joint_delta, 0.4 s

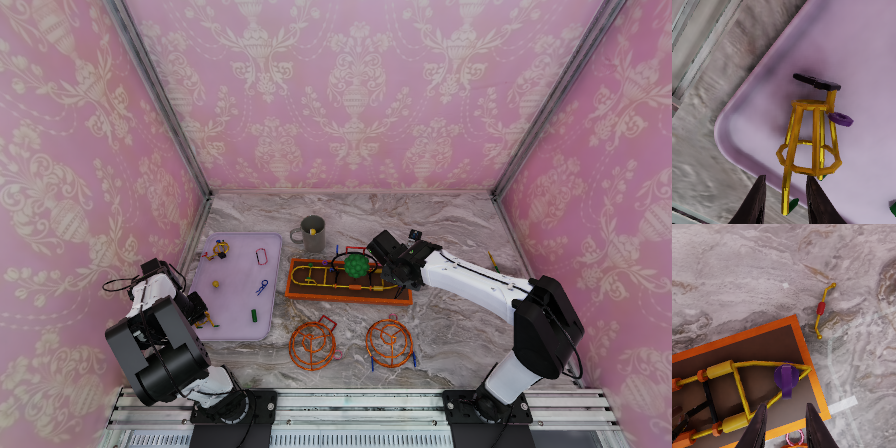R joints 43 95 70 -50 27 61, 307 -127 125, 46 -19 -87, -39 -92 0, 28. L joints 38 86 49 -50 1 -4, 194 450 56, 4 2 -100, 66 -75 1, 29. Camera -120 58 882, 63 0 -78, 0 -100 0

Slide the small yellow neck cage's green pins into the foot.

R501500500499500500501 L500500500500500500471
